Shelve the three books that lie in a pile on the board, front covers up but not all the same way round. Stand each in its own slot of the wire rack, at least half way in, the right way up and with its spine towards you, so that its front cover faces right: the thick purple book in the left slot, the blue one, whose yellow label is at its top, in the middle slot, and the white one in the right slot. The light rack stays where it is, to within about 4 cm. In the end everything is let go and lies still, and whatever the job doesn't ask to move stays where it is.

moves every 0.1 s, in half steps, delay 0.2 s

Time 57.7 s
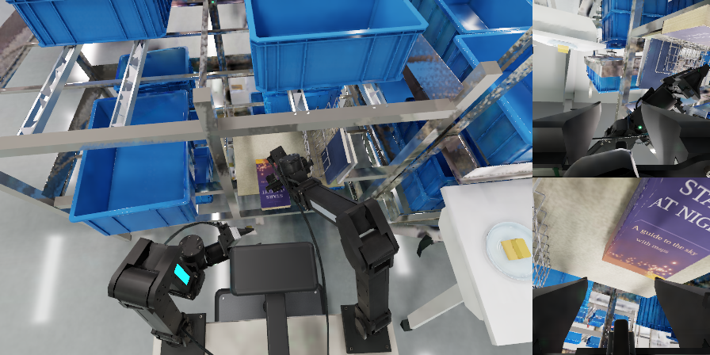C568 R517732353481574565414519453066 L494716294590517541456515589047

R519434503551468493500
R516436503551468493500
R515440505551468493500
R515444505551468493500
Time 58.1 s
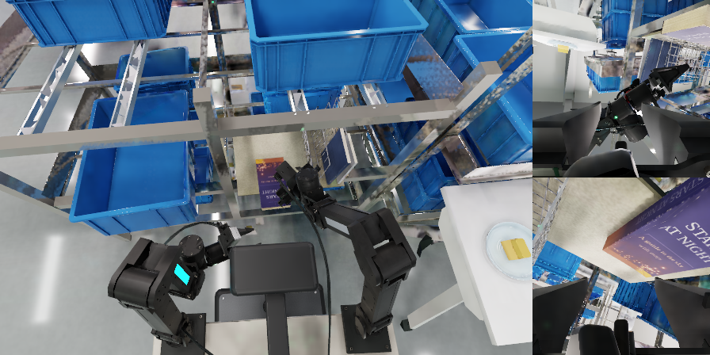C568 R521730347469563571428533439066 L494716294590517541456515589047

R513448506553468493500
R512450508553468493500
R512456508552470492500
R512460508552470492500
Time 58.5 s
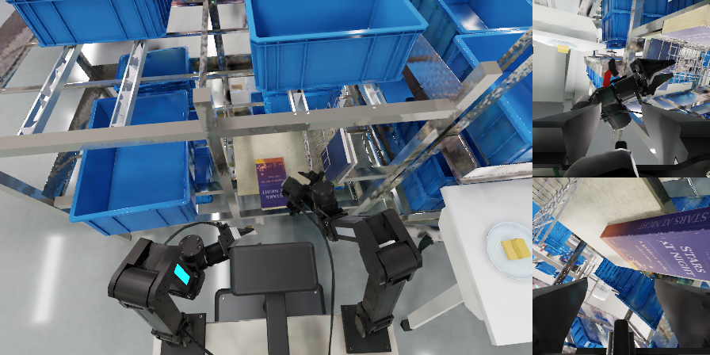C568 R524730342455552573445548432066 L494716294590517541456515589047

R510464506552470492500
R510468506553470490500
R509470505553470490500
R509474505554472489500
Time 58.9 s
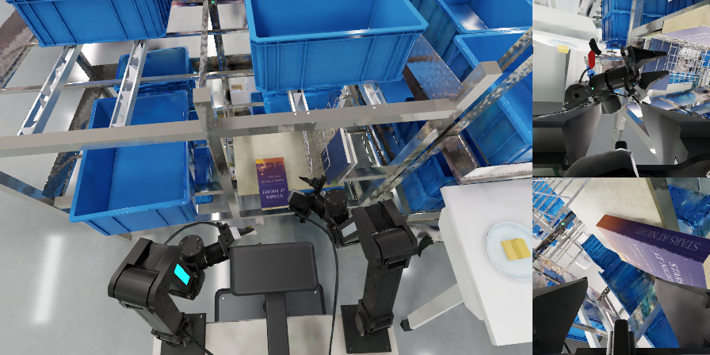C568 R526732339442540571462563433066 L494716294590517541456515589047

R509478505554472489500
R507480504553472488500
R506484505553472488500
R506488505554472489500
